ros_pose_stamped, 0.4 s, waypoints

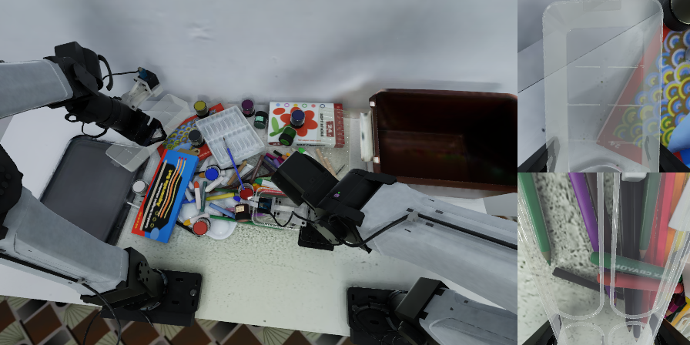R 170 -80 27, 20 -1 -98, 98 -9 20, 81. L 354 324 35, 27 -18 -95, -48 -87 3, 78. Camera 50 2 557, 36 8 -93, 8 -100 -5
right_pose: {position: {x: 0.1701, y: -0.0797, z: 0.0271}, orientation: {x: 0.733, y: 0.672, z: 0.072, w: 0.070}}
right_gripper: {position: 0.0807}
left_pose: {position: {x: 0.3535, y: 0.3236, z: 0.0352}, orientation: {x: 0.956, y: -0.245, z: 0.153, w: 0.054}}
left_gripper: {position: 0.0783}

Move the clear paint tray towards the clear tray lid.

right_pose: {position: {x: 0.1680, y: -0.1029, z: 0.0306}, orientation: {x: 0.739, y: 0.667, z: 0.068, w: 0.068}}
right_gripper: {position: 0.0705}
left_pose: {position: {x: 0.3377, y: 0.3120, z: 0.0901}, orientation: {x: 0.957, y: -0.244, z: 0.143, w: 0.059}}
left_gripper: {position: 0.0687}
